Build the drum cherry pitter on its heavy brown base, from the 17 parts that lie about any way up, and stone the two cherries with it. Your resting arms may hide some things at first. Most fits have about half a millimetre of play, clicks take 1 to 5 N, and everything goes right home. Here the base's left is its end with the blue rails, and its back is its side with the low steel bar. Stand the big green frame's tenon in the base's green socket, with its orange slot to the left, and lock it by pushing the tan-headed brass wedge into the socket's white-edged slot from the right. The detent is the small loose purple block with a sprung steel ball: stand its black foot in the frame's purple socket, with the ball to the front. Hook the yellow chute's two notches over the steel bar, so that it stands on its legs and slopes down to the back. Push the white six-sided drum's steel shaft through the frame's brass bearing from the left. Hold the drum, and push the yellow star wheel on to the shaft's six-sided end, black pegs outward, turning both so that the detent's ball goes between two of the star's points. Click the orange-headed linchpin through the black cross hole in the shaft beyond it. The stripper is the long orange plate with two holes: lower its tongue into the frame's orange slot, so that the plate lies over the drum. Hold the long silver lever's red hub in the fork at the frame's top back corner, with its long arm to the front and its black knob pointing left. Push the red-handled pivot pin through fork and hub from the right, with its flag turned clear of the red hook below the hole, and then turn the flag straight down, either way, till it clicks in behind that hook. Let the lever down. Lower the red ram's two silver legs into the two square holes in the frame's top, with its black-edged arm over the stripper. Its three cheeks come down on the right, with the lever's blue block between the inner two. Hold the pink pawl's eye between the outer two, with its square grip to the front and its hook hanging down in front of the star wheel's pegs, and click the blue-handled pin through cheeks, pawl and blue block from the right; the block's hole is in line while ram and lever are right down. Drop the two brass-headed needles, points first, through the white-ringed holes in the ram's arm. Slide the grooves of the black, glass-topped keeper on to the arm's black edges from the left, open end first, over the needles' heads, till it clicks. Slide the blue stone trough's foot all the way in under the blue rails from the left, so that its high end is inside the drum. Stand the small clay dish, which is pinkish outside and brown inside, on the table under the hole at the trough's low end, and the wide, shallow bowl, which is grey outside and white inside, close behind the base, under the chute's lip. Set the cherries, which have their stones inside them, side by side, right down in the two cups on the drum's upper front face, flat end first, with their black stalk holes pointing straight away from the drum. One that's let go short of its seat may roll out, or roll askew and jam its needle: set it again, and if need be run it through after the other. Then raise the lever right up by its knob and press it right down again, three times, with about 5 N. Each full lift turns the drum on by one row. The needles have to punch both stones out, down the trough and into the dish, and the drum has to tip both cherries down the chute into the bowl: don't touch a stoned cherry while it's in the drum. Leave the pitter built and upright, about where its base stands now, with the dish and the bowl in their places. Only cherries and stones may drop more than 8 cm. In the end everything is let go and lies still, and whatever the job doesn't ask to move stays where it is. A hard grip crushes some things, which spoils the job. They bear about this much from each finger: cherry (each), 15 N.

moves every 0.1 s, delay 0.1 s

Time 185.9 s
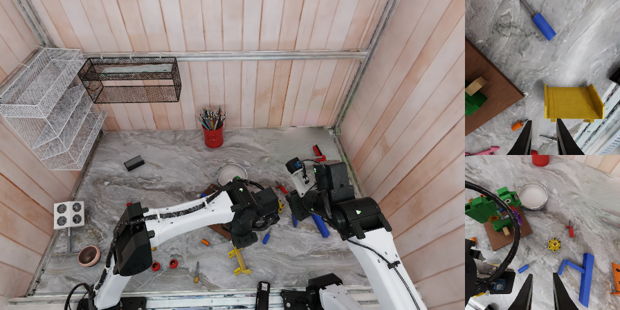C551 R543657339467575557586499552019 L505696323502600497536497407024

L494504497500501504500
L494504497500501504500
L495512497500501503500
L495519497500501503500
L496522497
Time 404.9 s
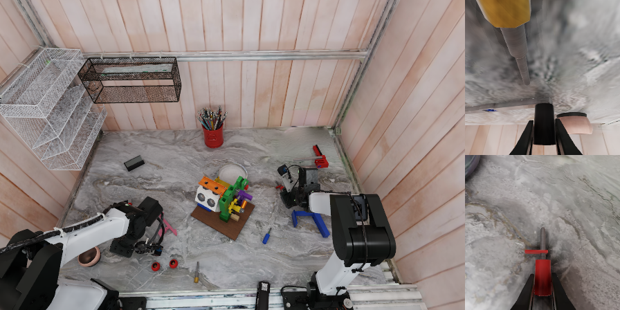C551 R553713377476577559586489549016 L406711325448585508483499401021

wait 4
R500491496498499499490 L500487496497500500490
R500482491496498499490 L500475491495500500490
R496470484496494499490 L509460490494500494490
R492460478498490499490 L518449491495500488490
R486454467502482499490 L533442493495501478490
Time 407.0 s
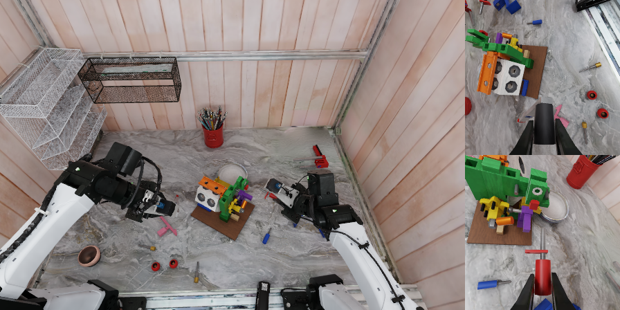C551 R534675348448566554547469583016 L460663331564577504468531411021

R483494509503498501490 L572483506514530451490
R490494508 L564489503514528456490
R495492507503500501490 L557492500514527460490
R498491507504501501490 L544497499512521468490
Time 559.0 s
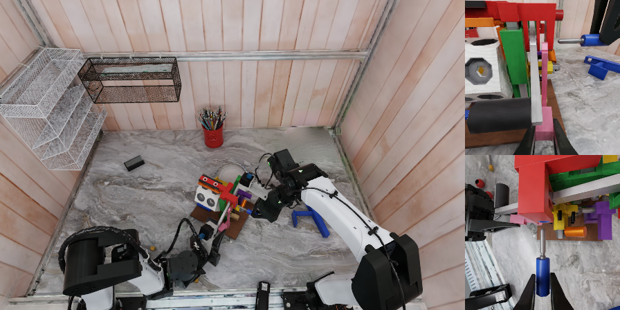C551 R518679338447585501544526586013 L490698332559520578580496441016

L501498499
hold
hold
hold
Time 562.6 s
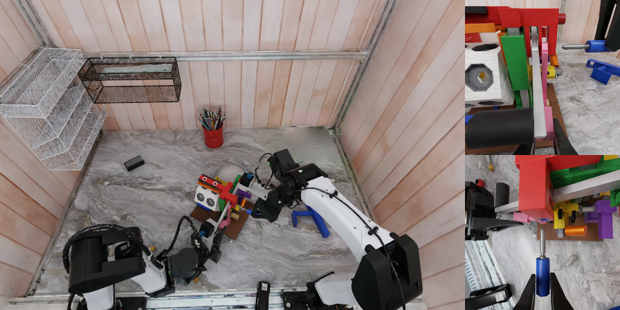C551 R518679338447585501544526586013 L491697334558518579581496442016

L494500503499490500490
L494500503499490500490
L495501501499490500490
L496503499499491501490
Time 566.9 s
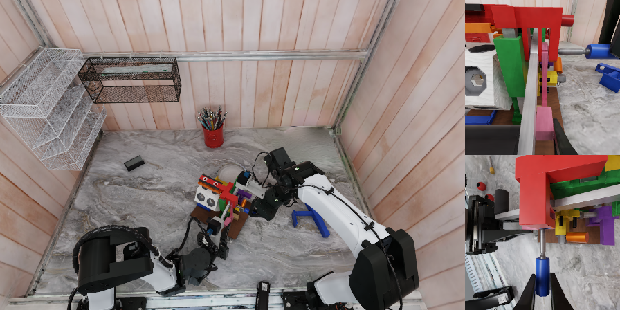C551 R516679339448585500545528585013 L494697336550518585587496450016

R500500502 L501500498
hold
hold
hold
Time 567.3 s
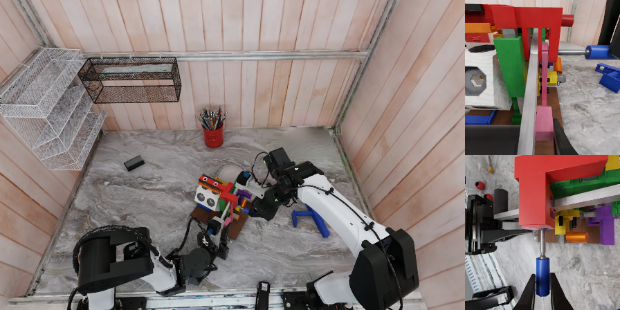C551 R516679339448586500545527585013 L494697336550518585586496450016

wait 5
R497500502 L500501499501500500490
R495500503 L499501499502500501490
R494500504501500501490
R493499504 L498501500
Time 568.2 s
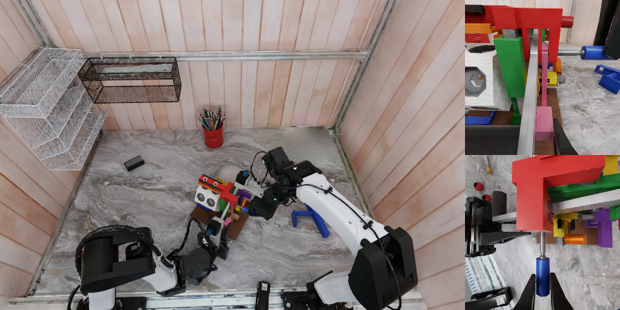C551 R515679340449586501545526585013 L494697336550516585586496450016

R493498505502500503490 L498501500
R492497505502499503490 L498501500
R491497506502499503490 L498502500
R489497506501499503490 L498502500
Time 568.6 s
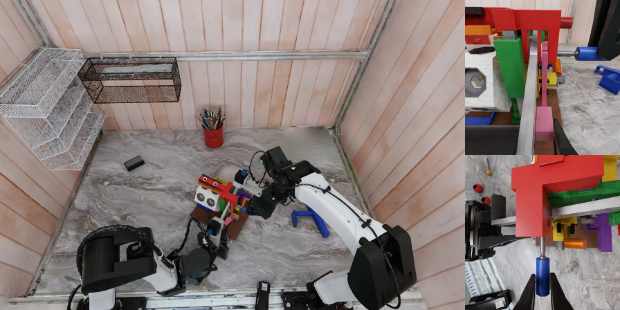C551 R514679341448586501545526586013 L494697337550516585587496450016

R489497507502500503490 L499502499
R488497508502500503490 L499502499
R500500500500500500490 L500500500500500500490
hold
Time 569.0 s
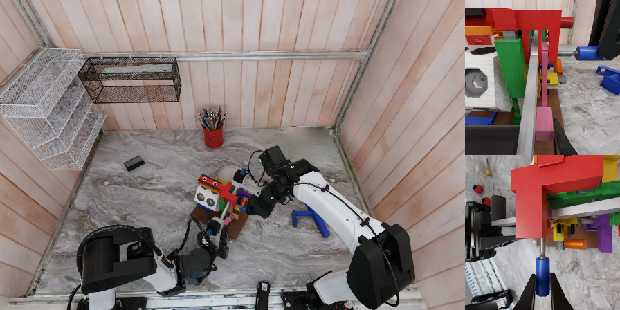C551 R514679341449586500546527585013 L494697337549516586587496451016

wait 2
R498498502501500501490 L500503499500501501490
R496495504503499502490 L499505499499501502490
R496496504503499502490 L499508498498502503490
R496496504503499502490 L498510497498502504490
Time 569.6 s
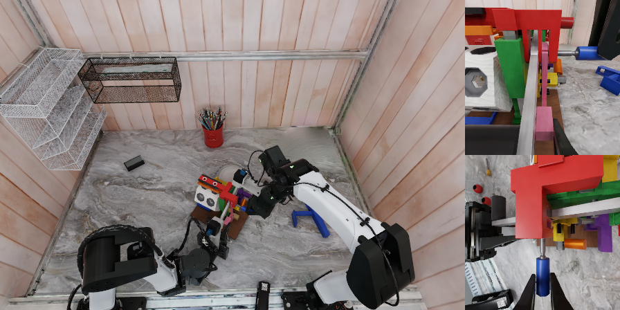C551 R514679341449586500546527585013 L494697337549515586587495451016

R495496504503499502490 L498510497498502505490
R495496504503499502490 L498510497498502505490
R495496504502499502490 L498509498498501504490
R496496504502499502490 L498509498498501504490
R493496506502499502490 L498509498498501504490
R490497506 L498509498498501504490
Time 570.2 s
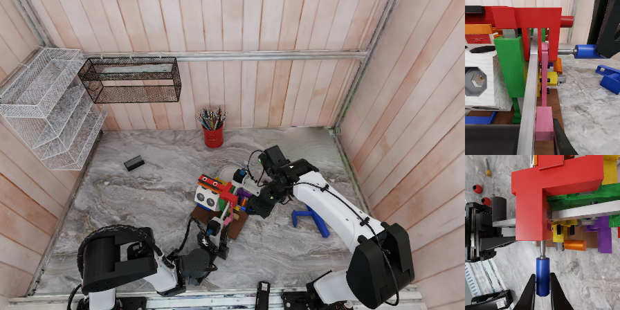C551 R514679341449586501546526585013 L494697336550516585587496450016

R489497507 L498509497498502504490
R490497507503499502490 L499506498499502503490
R490497507503499503490 L499504498
R490497507503499503490 L500502499499501501490
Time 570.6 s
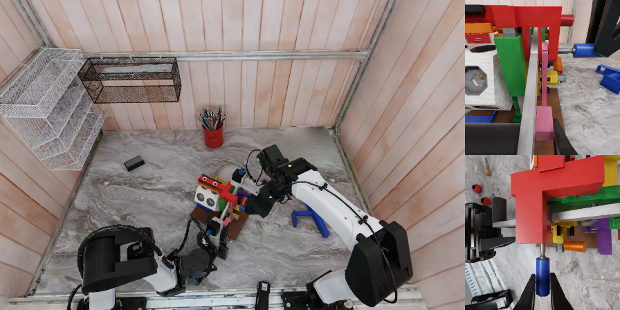C551 R513679341450587500546526585013 L494697336550516585587496450016

R490497506502499503490 L500500499
R490497506502499504490
R491497506503499504490
R491497506503499504490
R491498506503499504490
R491498506503499504490
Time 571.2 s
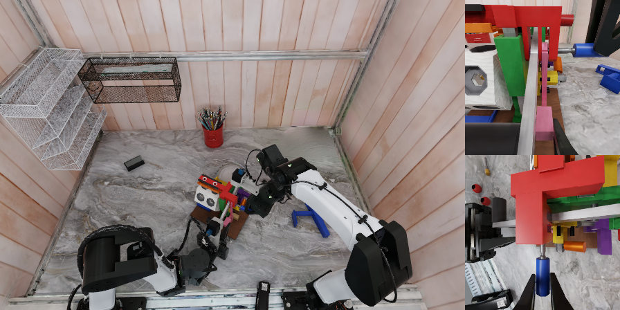C551 R513679341450587500546526585013 L494697336550516585587496450016

R491498506503499504490
R491497506503499504490
R491498506503499504490
R491497506503499504490
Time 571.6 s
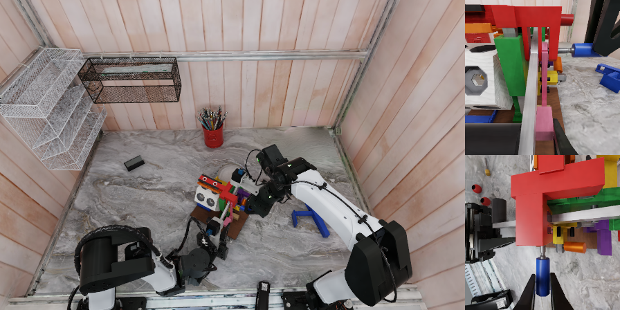C551 R512679342450587501545526585013 L494697336550517585586496450016

R494497504502500503490
R495497503501500503490
R496497503501500503490
R496497503
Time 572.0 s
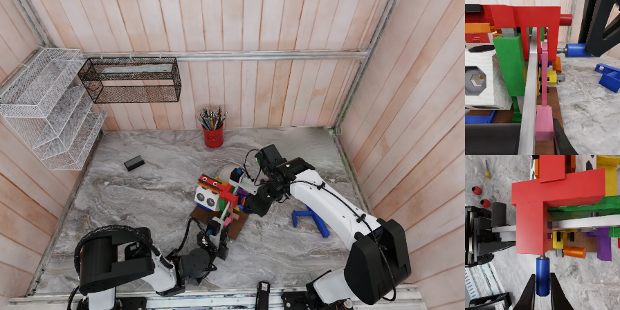C551 R512679342449586501545525586013 L494697336550517585586496450016

R496497503
R496497503
R496497503
R496497503
R497497502
R497497502
R498497502
R498497502
R498497502
R498497502
R498497502
R498497501
R496497503
R493497505
R493497505
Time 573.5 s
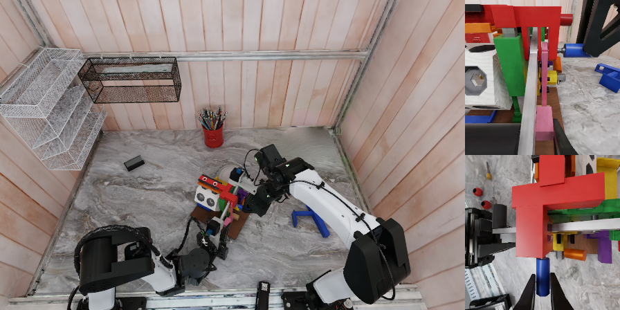C551 R511679343448586501545526586013 L494697336550517585586496450016

R492497506
R492496506
R493496505
R494495506503499500490
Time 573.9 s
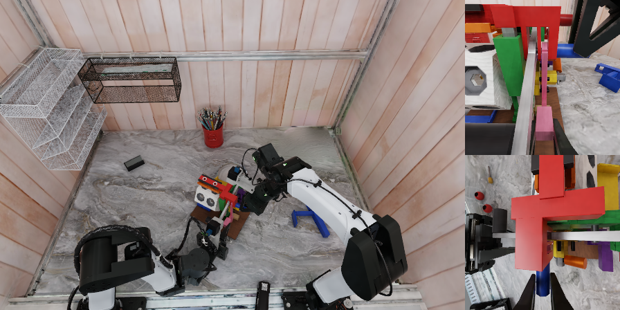C551 R509679344448585500545527585013 L494697336550517585586496450016

R492493508504499502490
R492493508505499502490
R500500500500500500490
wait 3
R507504495497500496514 L499500500500499500514
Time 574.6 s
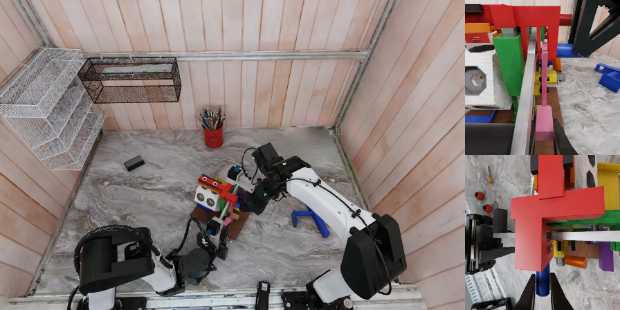C551 R509679344448585500545528585013 L494697336550517585586496450016

R515508490495501492513 L497500499500499500507
R520497489495501493512 L490501491500498502505
R526487486494500493500 L484501483500498504500
R534477486496502492500 L474504474500498512500
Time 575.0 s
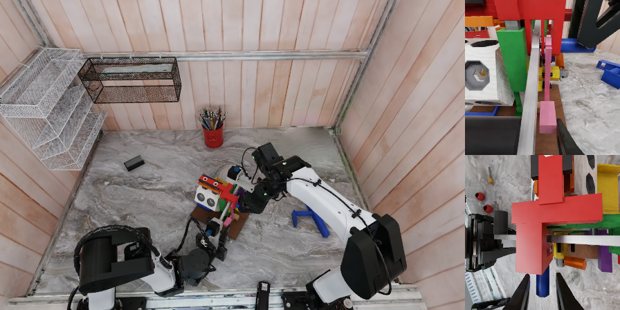C551 R510678344448585500545528585026 L491700334549520585586499450024

R541471486498505492500 L469505468501500519500
R548472484502511492500 L462507473501502532500
R554473484506517491500 L456510481502503543500
R555477486509522491500 L455508488501505548511
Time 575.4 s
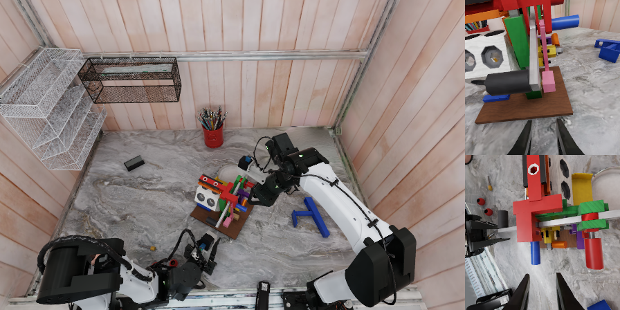C551 R519666345448584512553521582026 L483698325548530582582517446024

R553482488510525491500 L455510488499507550511
R551493489509527491500 L453512488496509553507
R549499492509528492500 L454510487493512554500
R544504494509527494500 L451508487488516556500
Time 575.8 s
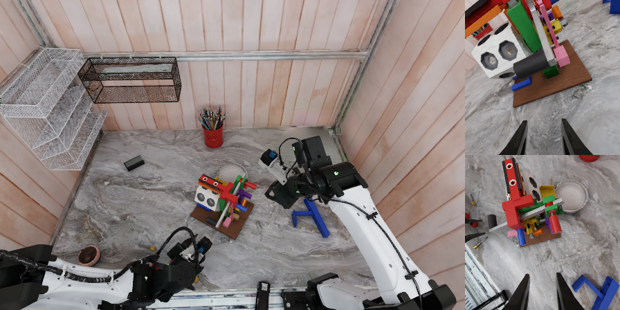C551 R532656343454580538570507571026 L472696322538550578565546439034

R540506496510525496500 L447507486484519557500
R533509495507519497500 L445507487479522556500
R528510494505515497500 L447507486475525555500
R521511495501510496500 L448508486470527550500
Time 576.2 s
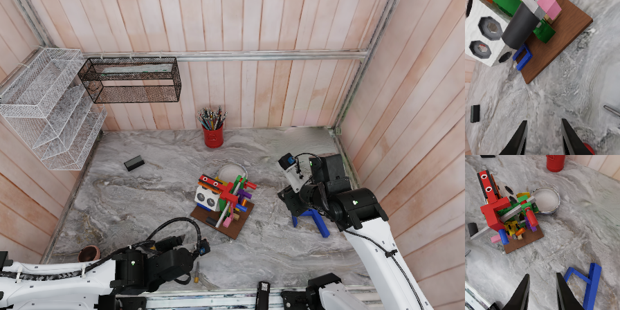C551 R539654341460573556581500558026 L459694321518576563527557423034

R515512496498508495500 L450507486466528545500
R513513496496506495500 L452510487463527537500
R512514496496506495500 L455511487462526530500
R512515495495505495500 L461513490465522522500
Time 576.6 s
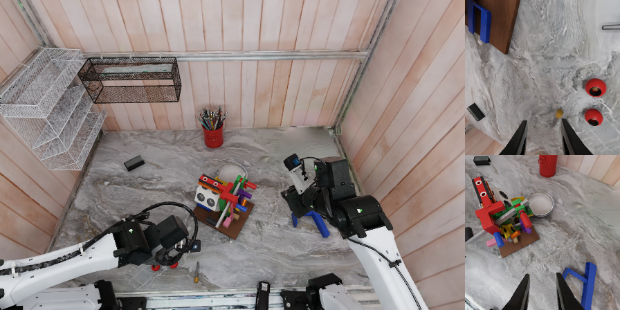C551 R540654341461571558583499556026 L444696322493594532494532405034

R512515495495505495500 L467514492469519515500
R512515494495505495500 L478517496479513509500
R511515494495504495500 L487519500488508504500
R511515494495504495500 L494517500494505502500
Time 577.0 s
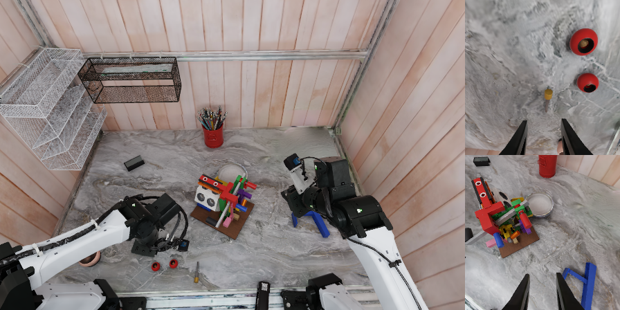C551 R540654341461571559583499556026 L435702322483598511482508402034

R511515494495504495500 L496517498496502501500
R511515494495504495500 L498511498
R511515494495504495500 L500506499
R511513494496504495500 L500503500
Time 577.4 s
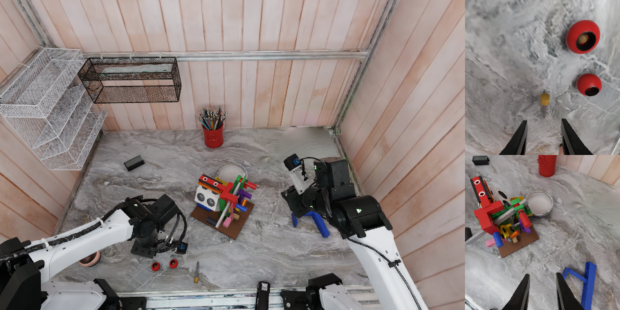C551 R541655341463572558584499555026 L434705322483598509481506402034

R509509495496503496500 L499503499
R506506495497502497500 L499503498
R504504496 L499503498
R503503497 L499503497
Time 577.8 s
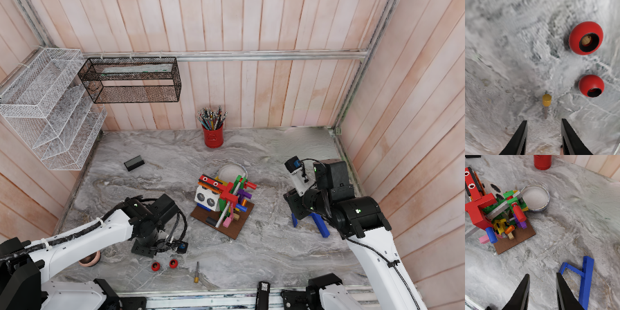C551 R543656340466574558585498553026 L434705322483598509481506402034

R502503497 L499503497
R501503497 L499503497
R501502497 L499503497
R501502497 L499503497
R501503497 L499502498
R501502497 L499501498
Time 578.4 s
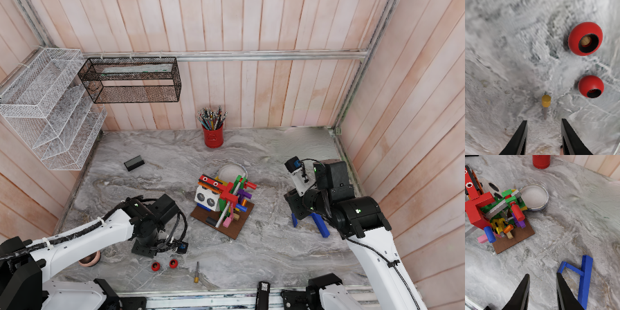C551 R543657340466574558585497553026 L434706322483598508480505402034

R501502497
R501502497
R501502497
R501502497
R501502498
hold
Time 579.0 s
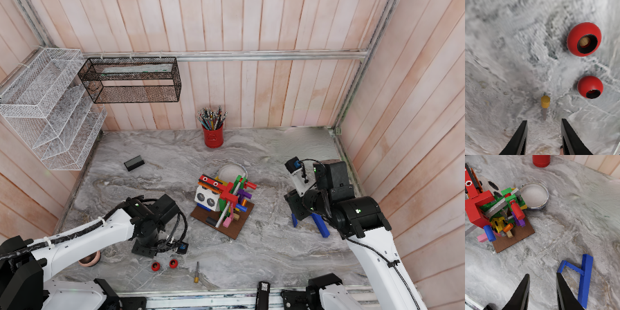C551 R543657340467575557585498552026 L435706322483598508480505402034

hold
hold
L499508502501501500500
L499515504
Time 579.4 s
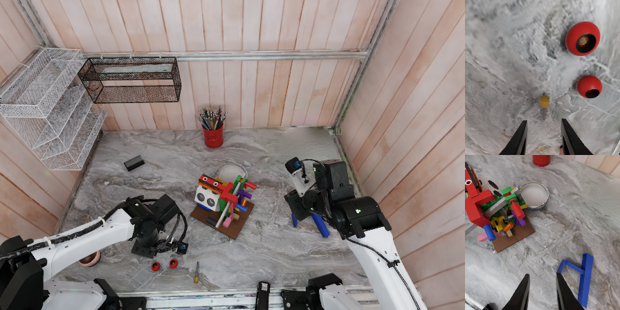C551 R543657340467575557585498552026 L434706322483598508480504402034

L499518505502501499500
L501517507503501499500
L503513509504501498500
L503511509504501498500
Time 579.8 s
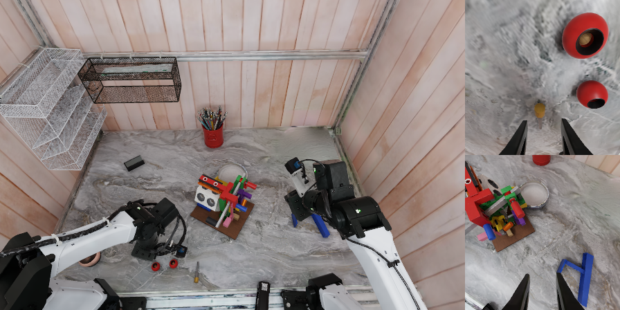C551 R543657340467576557585498552026 L433712321482598507479503402034

L502510508503500498500
L502507507503500499500
L501506505
L500507504501500500500
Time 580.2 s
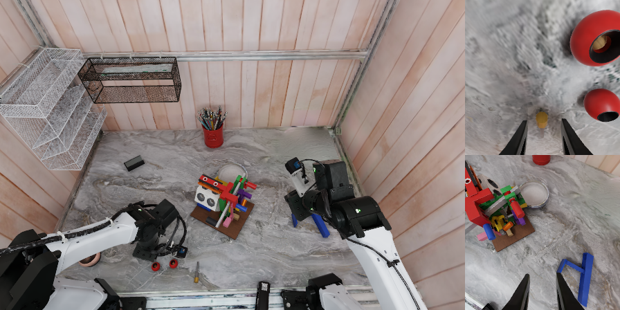C551 R543657340467576557585498552026 L433714322482598507479504402034

L498507502
L499505503
L500503503
L502501504
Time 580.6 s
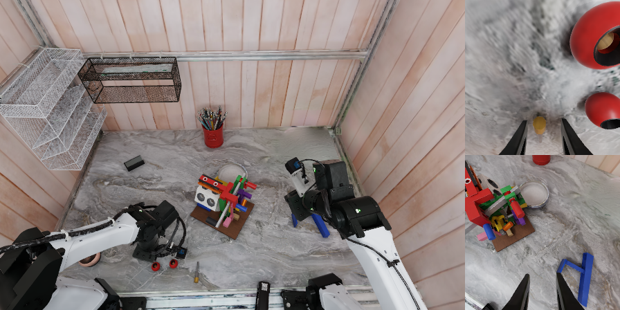C551 R543657340467576557585498552026 L432716321482598506479502402034

L501501504
L501501503
L501501503
L501501503
L501501503
L501501503
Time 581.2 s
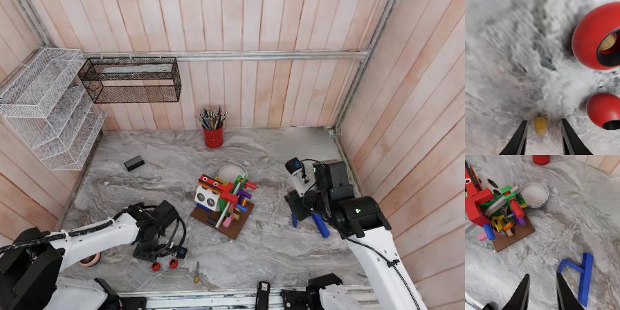C551 R543657340467576557585498552026 L432716322482598507479503402034

L501501503
L501500502
hold
hold
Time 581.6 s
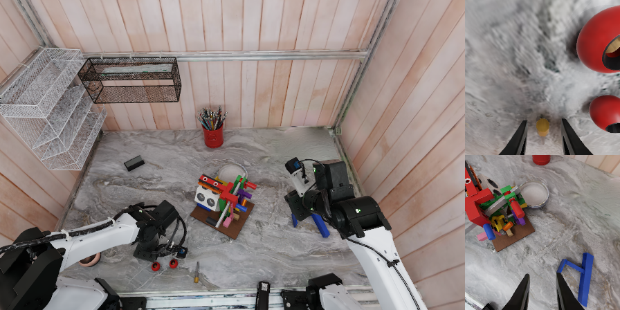C551 R543657340467576557585498552026 L432716322483598507479504402034

L500500501500500500466
L500500501500500500466
L500500501500500500485
L500500501500500500488
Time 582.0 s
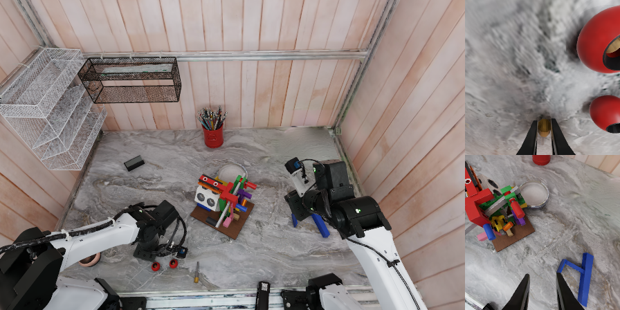C551 R543657340467576557585498552026 L432716322483598507479504402013

L500500501501500500488
L500500501501500500488
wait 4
L498488499500498501490
L496476498500497502490
L502460508509491498490
L508448520519484494490
L520440533531475486490
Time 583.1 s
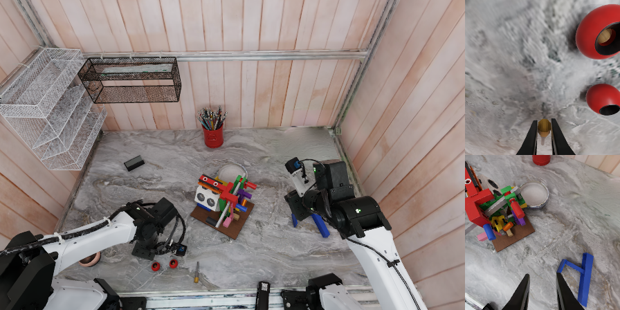C551 R543657340467576557585498552026 L433708325484598513485511402013

L529437540538469480490
L536435541538467474490
L540433542538467469490
L544430542535468465490
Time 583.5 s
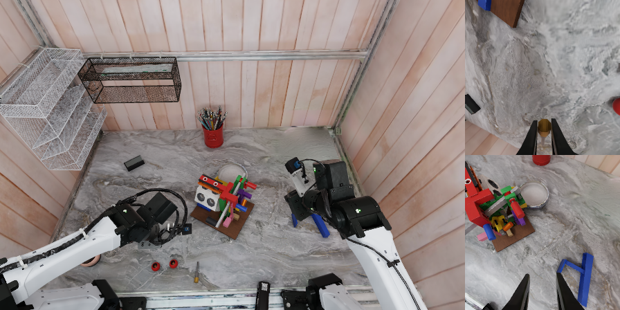C551 R543657340467576557585498552026 L441692334495590543514543411013

L547428541534469461490
L549426539531470458490
L550425538529472455490
L550425536526474453490
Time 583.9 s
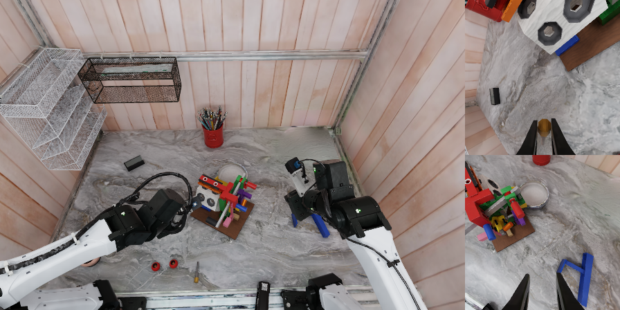C551 R543657340467576557585498552026 L455676343509574567551554433013

L550426534524475451490
L549428530522478451490
L548428528520480451490
L544431525518482452490
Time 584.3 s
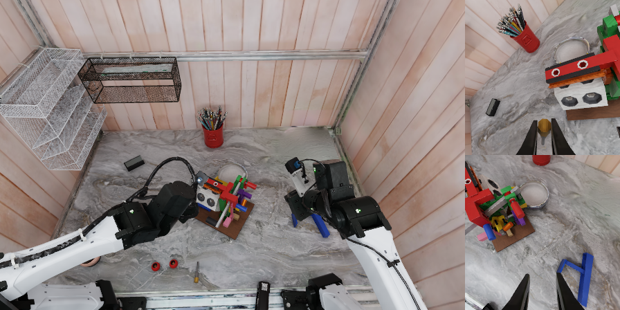C551 R543657340467576557585498552026 L469661351519555581580539455013

L541433523516483452490
L537441520514486455490
L534447518512488458490
L527462513510491466490
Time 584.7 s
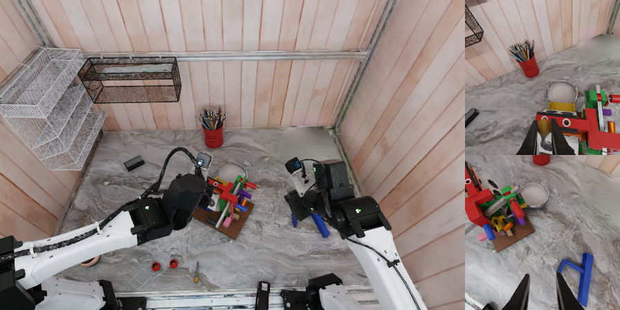C551 R543657340467576557585498552026 L480651357525538589594512469013

L521475509509494473490
L512488505507496482490
L507500502505498488490
L504506500504499493490
